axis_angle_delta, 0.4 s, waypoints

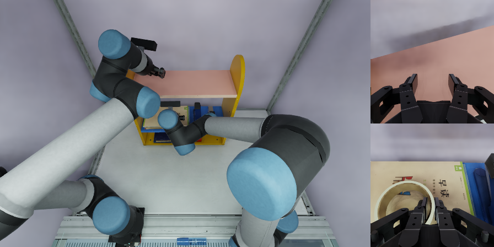R 473 103 220, 68 0 -74, 1 -100 0, 12. L 497 164 480, 63 -22 -74, -34 -94 0, 50. Camera -133 32 898, 64 1 -77, 0 -100 -1

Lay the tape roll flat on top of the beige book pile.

right position: 2.5 0.0 -0.5; rotation: 0.80 0.35 0.49 0.1; gripper: 0.0
left gripper: 5.0
